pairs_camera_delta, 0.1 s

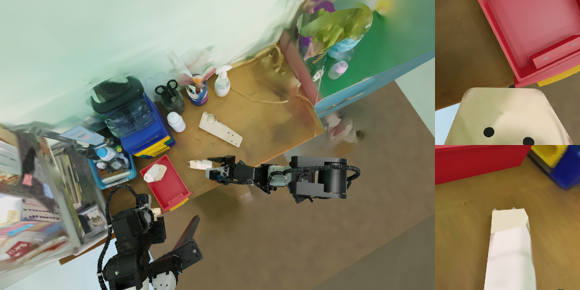R -28 81 905, -88 -14 46, 7 -98 -17, 50. L -208 246 755, -3 -9 100, 99 -11 2, 55. Camera 928, 0 -15 -99

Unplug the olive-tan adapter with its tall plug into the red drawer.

R: position x=-8 y=-1 z=-1 rotation rx=+0.9 ry=-0.3 rz=+1.0 grip=-1 | L: position x=+0 y=+0 z=+0 grip=-41
